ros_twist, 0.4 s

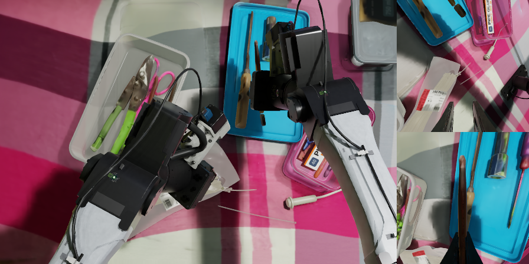R 428 -84 108, 30 30 -90, 7 -95 -29, 9. L 262 18 171, 5 -51 -86, -58 -72 39, 26. Camera 227 27 861, 15 0 -99, 2 -100 0

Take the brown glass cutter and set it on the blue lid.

right_twist: {linear: {x: 0.012, y: -0.012, z: -0.139}, angular: {x: -0.32, y: 0.01, z: 0.03}}
right_gripper: {position: 0.000}
left_twist: {linear: {x: -0.097, y: -0.135, z: -0.094}, angular: {x: 0.23, y: -0.93, z: -1.03}}
left_gripper: {position: 0.026}
